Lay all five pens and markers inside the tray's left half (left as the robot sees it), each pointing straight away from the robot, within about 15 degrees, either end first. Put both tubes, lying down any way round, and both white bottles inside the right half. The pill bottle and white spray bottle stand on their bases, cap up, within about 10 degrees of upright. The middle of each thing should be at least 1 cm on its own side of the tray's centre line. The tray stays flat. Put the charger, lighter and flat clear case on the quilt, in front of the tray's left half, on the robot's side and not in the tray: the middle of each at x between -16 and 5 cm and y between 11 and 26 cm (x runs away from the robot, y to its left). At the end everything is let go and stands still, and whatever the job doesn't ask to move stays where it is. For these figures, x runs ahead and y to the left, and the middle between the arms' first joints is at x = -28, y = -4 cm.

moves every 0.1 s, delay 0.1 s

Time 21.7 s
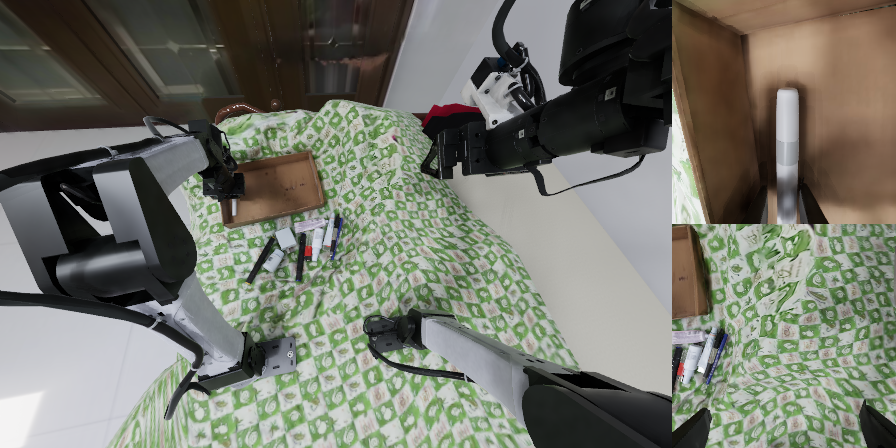C566 R555565308492589546599501516092 L428634330485597516598512518018

L507454484509508495500
L510465476507509495500
L513476469504510494500
L515481466503511494500
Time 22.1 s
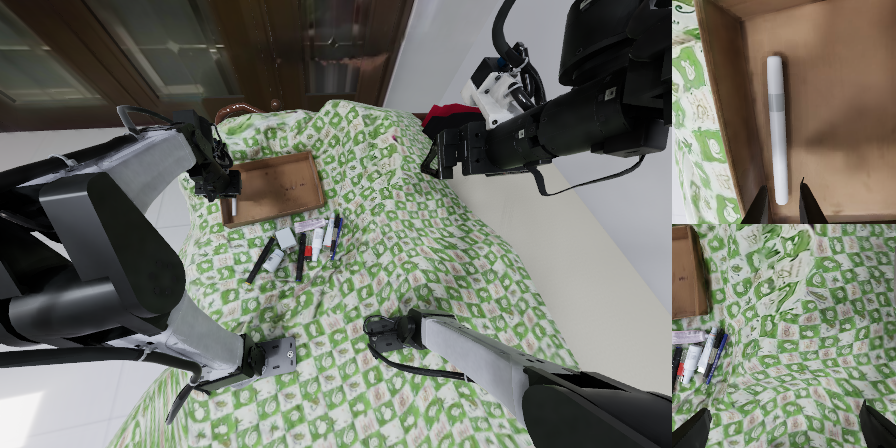C566 R555565308492589546599501516092 L431626324490597521599507512018

L516480466504512494500
L517478467505513495500
L518479466505513494500
L518481466504512494500
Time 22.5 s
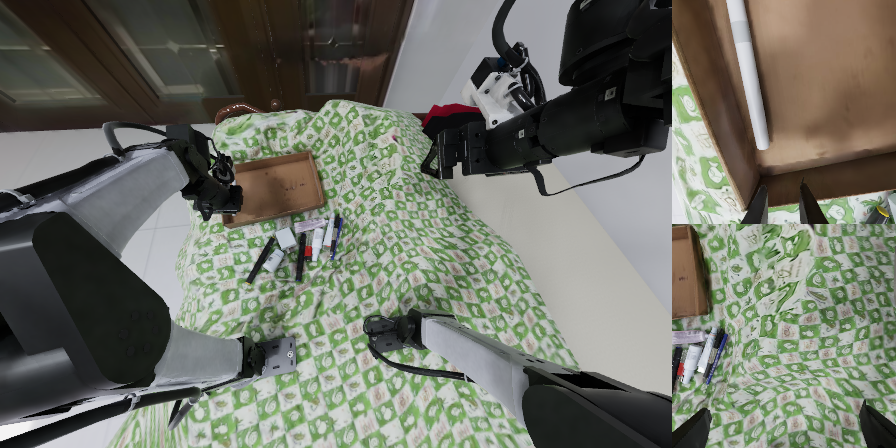C566 R555565308492589546599501516092 L437624311498598521600502502018

L519483465504512494500
L520484463503513494500
L520485464503513494500
L521486466503513493500
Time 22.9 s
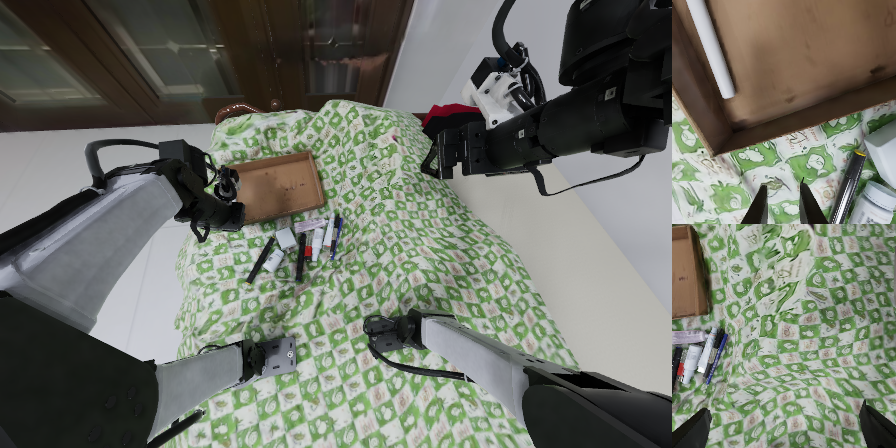C566 R555565308492589546599501516092 L444621299505598520600497491018

L523488465503513493500
L524489466503512493500
L525492466503513492500
L525495469502513492500
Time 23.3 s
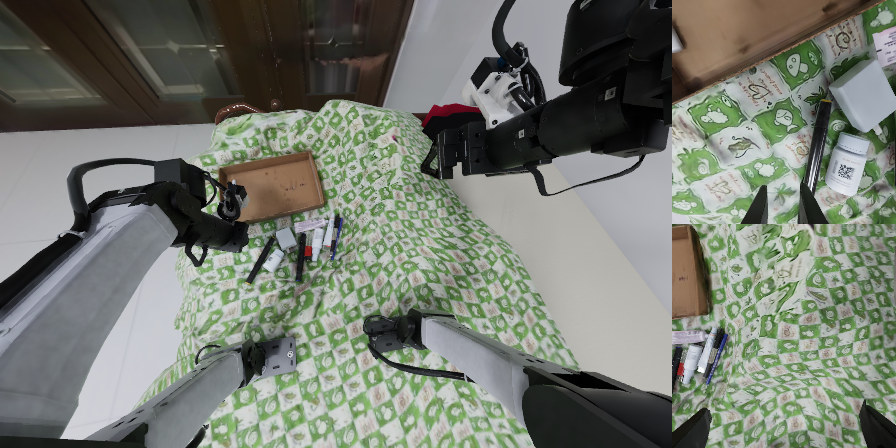C566 R555565308492589546599501516092 L450620287512598517598491481018

L525498472502513492500
L518496482503510494500
L512502492503507496500
L508506499503505498500
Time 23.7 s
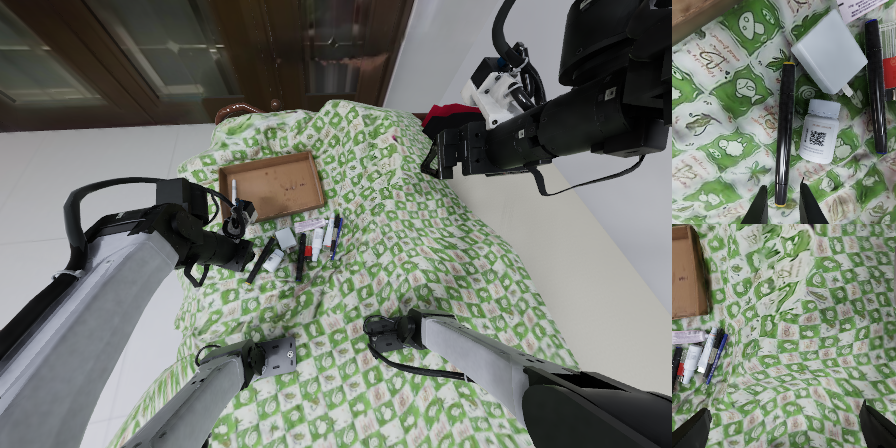C566 R555565308492589546599501516092 L454622280518597515595487473018

L506510501503504499500
L504509501502503499500
L503509500
L503508500501502500500
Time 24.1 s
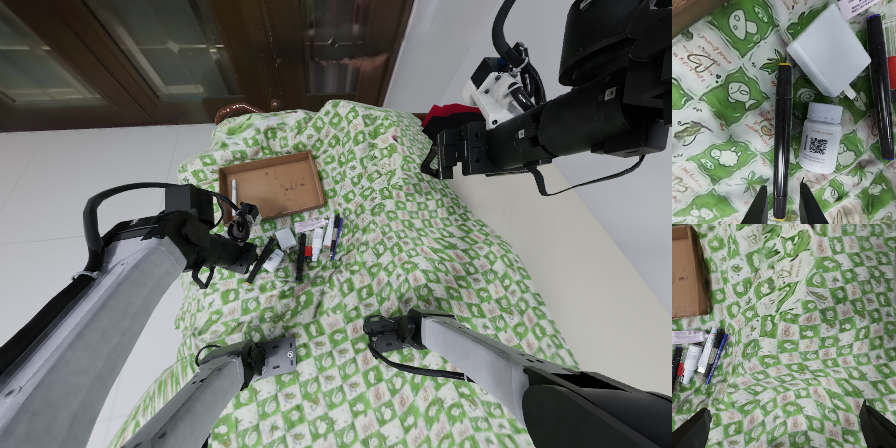C566 R555565308492589546599501516092 L455625281518597516595487472018

L503507500
L502507500
L500507500
L501504500
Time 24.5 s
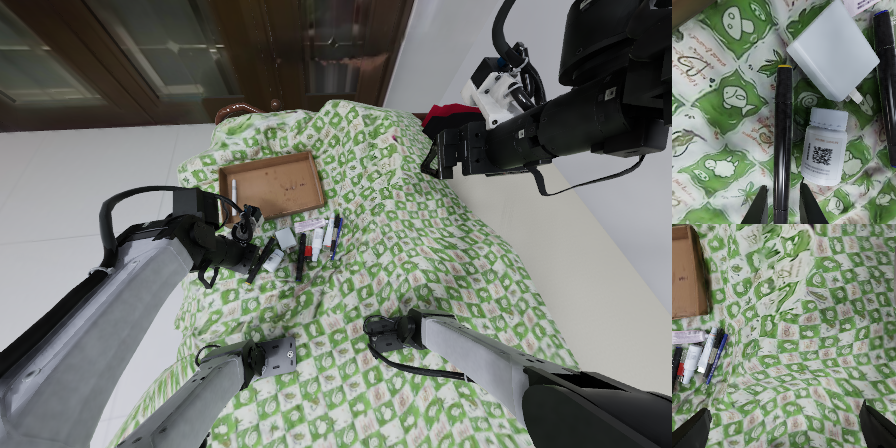C566 R555565308492589546599501516092 L455628281518597516595488471018

hold
hold
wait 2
L502508502501501501506
L503516504501502501506
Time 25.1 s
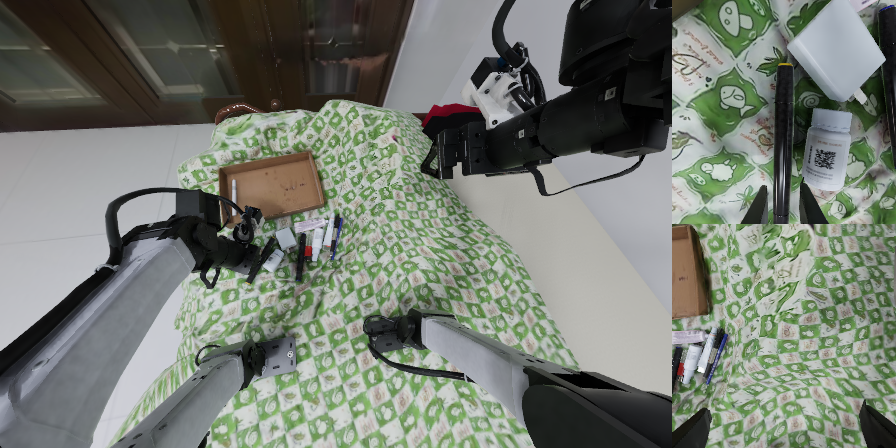C566 R555565308492589546599501516092 L456630282517597517595488470020

L503520503
L502515499
L502511500
L501510502
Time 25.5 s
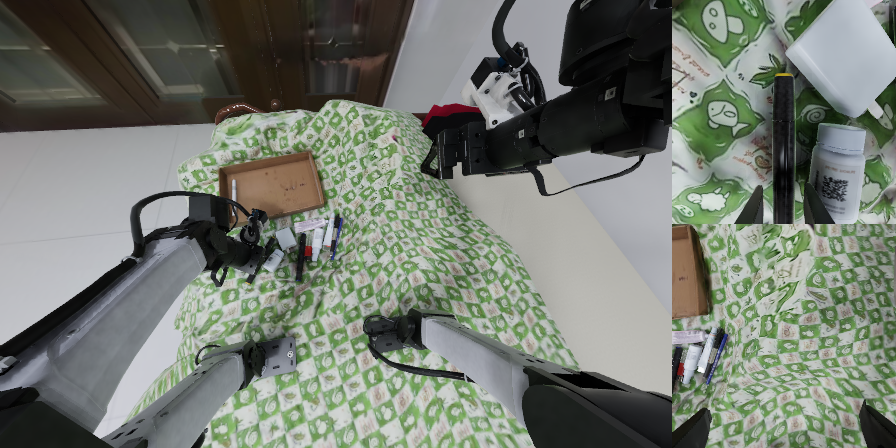C566 R555565308492589546599501516092 L456635283517597517594489468023

L501511501
L501510500
L502509500
L501509501
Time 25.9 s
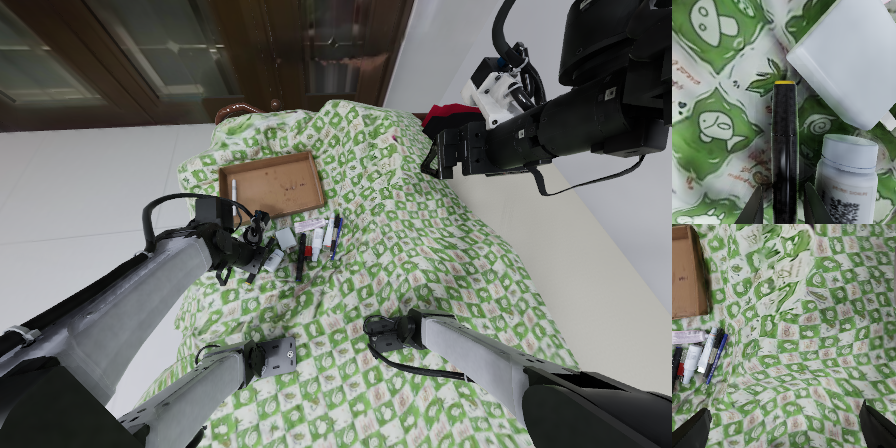C566 R555565308492589546599501516092 L457638284517597517594489468023

L501509500
L501509499498499500500
L501508497497499500500
L501508497497500500500
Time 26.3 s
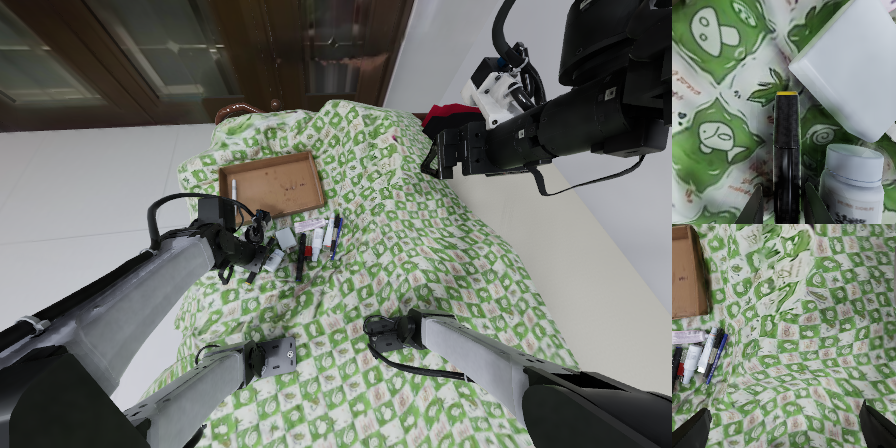C566 R555565308492589546599501516092 L457639285517597518594490468023

L501508497497500499500
L501508497497500499500
L501508497497500499500
L501508496497500499500
L501508497497500499500
L501508497497500499500
L501504498499500500486
L500500500500500500486
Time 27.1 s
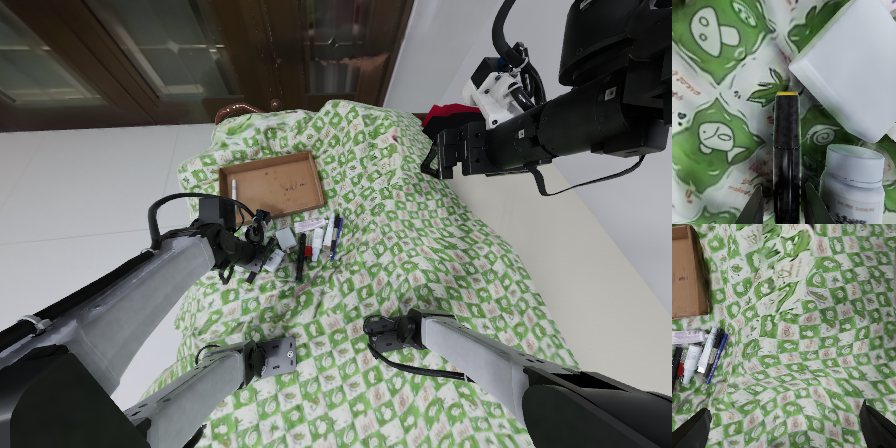C566 R555565308492589546599501516092 L457639285515597518594491468016

L499495504502499499493
L495489509504498499494
L492475511505498499494
L491461513505500499495
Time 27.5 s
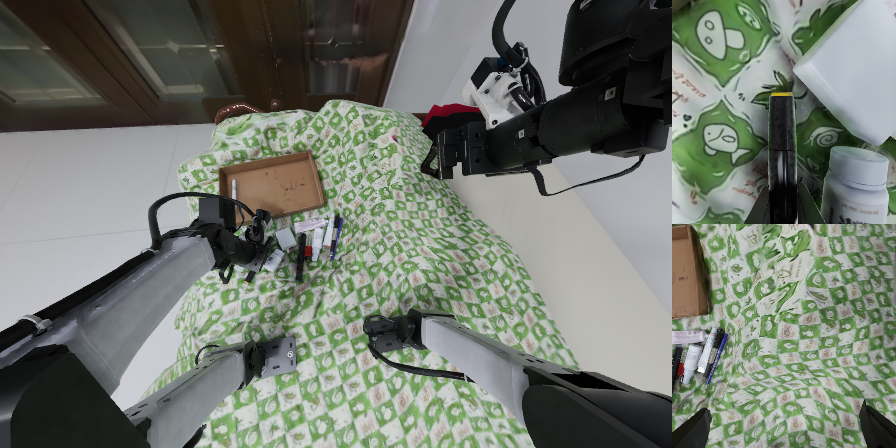C566 R555565308492589546599501516092 L457638284516597517594490468015

L482447524506494501504
L477440533507488502500
L474453540506486502500
L473468543505485503500
